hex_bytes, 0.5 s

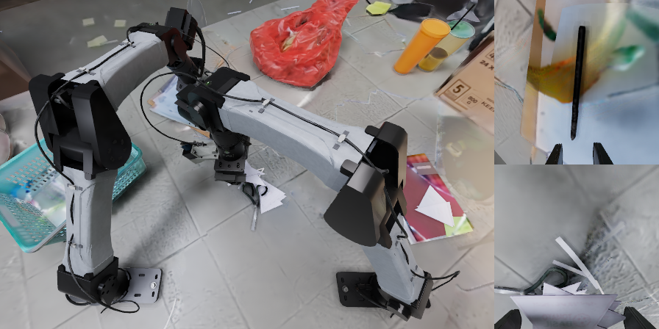R -26 474 214, 8 100 -4, 9 3 100, 79. L -152 487 511, 11 90 42, -20 44 -88, 25. Camera 558, 0 90 43, 100 0 0

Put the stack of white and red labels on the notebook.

4588A483A80A83EA6B2F697FA256E072B7CE4DFB7A
